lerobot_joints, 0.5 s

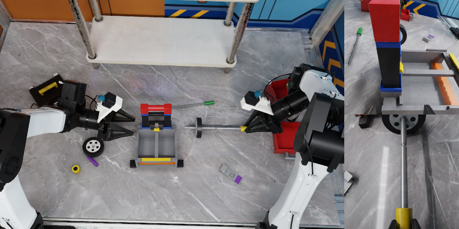R joints -15 129 93 -85 -39 -110, 328 -284 45, -22 71 -67, 95 1 -31, 16. L joints -12 111 51 2 72 44, 312 73 68, -4 -97 -26, -98 -1 20, 48. Camera -43 -40 890, 43 -1 -90, 2 -100 2
{"right_j1.pos": -15.2, "right_j2.pos": 128.7, "right_j3.pos": 92.8, "right_j4.pos": -84.8, "right_j5.pos": -38.7, "right_j6.pos": -109.8, "right_grip.pos": 17, "left_j1.pos": -11.8, "left_j2.pos": 111.1, "left_j3.pos": 50.7, "left_j4.pos": 2.3, "left_j5.pos": 72.4, "left_j6.pos": 44.4, "left_grip.pos": 50}

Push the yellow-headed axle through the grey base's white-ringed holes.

{"right_j1.pos": -15.2, "right_j2.pos": 128.7, "right_j3.pos": 92.8, "right_j4.pos": -84.8, "right_j5.pos": -38.7, "right_j6.pos": -109.8, "right_grip.pos": 2, "left_j1.pos": -16.3, "left_j2.pos": 113.0, "left_j3.pos": 49.1, "left_j4.pos": 18.4, "left_j5.pos": 67.8, "left_j6.pos": 32.5, "left_grip.pos": 50}
